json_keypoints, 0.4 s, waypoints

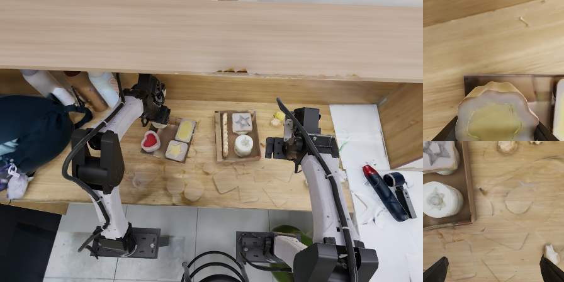R 303 -266 163, 34 -1 -94, -3 -100 0, 91. L 477 190 55, 31 -6 -95, -22 -98 0, 68. Camera 20 -33 852, 41 1 -91, 3 -100 1
{"right": {"points": [262.4, -263.9, 275.9, 305.1, -210.0, 162.9, 301.2, -321.3, 163.2]}, "left": {"points": [440.5, 197.4, 168.9, 467.8, 146.9, 54.8, 486.8, 232.4, 55.1]}}

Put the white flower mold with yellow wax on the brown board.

{"right": {"points": [262.7, -264.0, 276.2, 305.4, -209.9, 163.2, 301.4, -321.7, 163.5]}, "left": {"points": [439.3, 197.5, 153.5, 458.9, 136.4, 37.7, 483.2, 245.5, 38.2]}}
